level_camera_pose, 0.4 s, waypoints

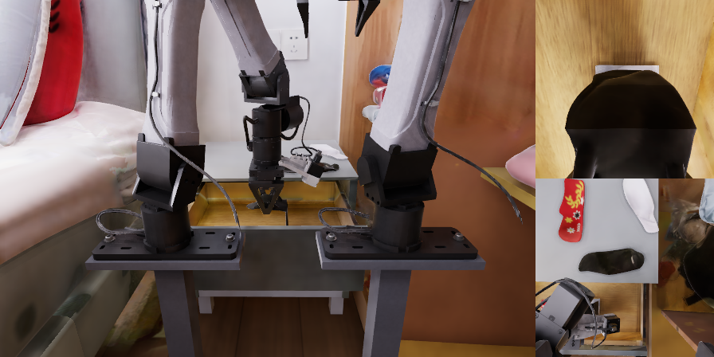R 122 -40 682, 1 88 47, 100 0 -2, 92. L -8 292 633, -1 100 -1, -4 -1 -100, 55. Camera 594, -1 35 94, 100 3 0
R531490420501588547600500498092 L498573408499600499496499400055

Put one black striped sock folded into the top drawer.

R531490420501588547600500497092 L515582407499600499496499400050
